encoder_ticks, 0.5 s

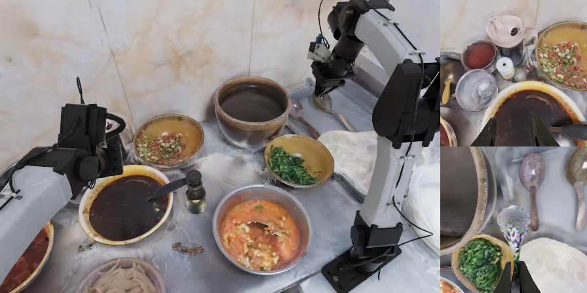R joints -25 110 113 -82 -8 -11, 370 -490 197, 22 5 -97, -22 -97 -10, 10. L joints -35 105 90 -34 -16 -10, 434 98 192, 69 -14 -71, -29 -95 -9, 40. Camera -74 84 710, 58 -34 -74, -50 -87 0
1764,3299,3333,1112,1955,1927,10,1650,3239,3076,1665,1864,1935,40

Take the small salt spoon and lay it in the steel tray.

1688,3447,3462,1110,1989,1736,0,1780,3326,3207,1534,1944,1899,41
